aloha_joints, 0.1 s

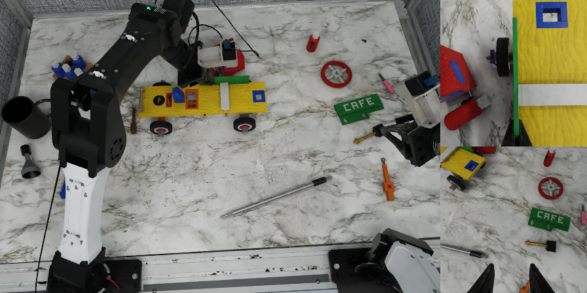R joints -25 55 56 -62 -33 -45, 235 -310 212, 58 33 -74, 49 -87 0, 35. L joints -22 136 121 -63 28 65, 440 37 87, -2 -52 -86, -100 1 1, 4. Camera -24 27 790, 38 -1 -93, -5 -100 -1
[-0.385, 2.369, 2.118, -1.106, 0.497, 1.136, 0.04, -0.435, 0.956, 0.971, -1.087, -0.583, -0.788, 0.39]

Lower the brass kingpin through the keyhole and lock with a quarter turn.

[-0.385, 2.371, 2.126, -1.115, 0.497, 1.136, 0.00, -0.435, 0.956, 0.971, -1.087, -0.583, -0.788, 0.40]
